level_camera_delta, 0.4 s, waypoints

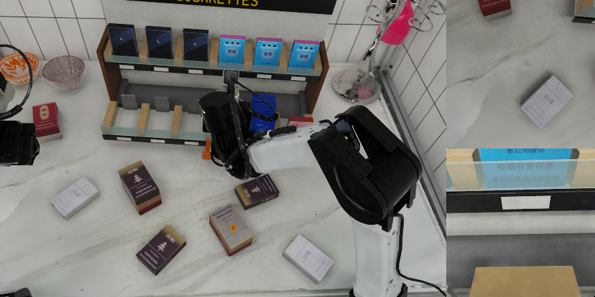R 40 614 591, 4 31 95, 100 1 -4, 49. L -342 523 373, -3 87 49, 100 0 4, 75. Camera 742, 4 80 59, 100 -5 0

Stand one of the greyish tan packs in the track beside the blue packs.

R500506501498500499489 L500500500500500500501
